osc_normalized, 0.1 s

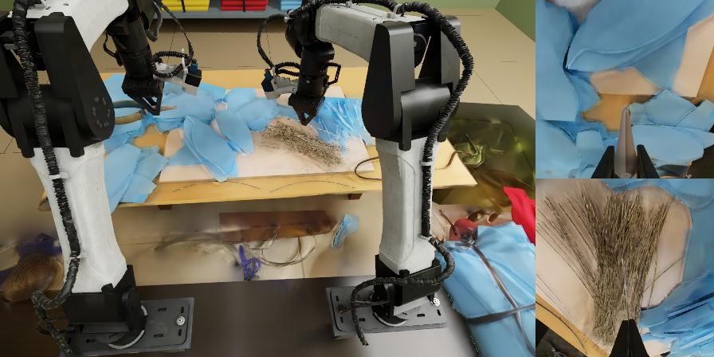R 417 -130 77, -1 -1 -100, 88 -48 0, 1. L 422 216 126, -2 0 -100, -100 -4 2, 18. Camera -82 12 548, 57 -7 -82, -7 -100 3

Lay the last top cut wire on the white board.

[0.002, 0.002, -0.003, 0.000, 0.000, 0.000, 1.00, 0.000, 0.000, 0.000, 0.000, 0.000, 0.000, 1.00]
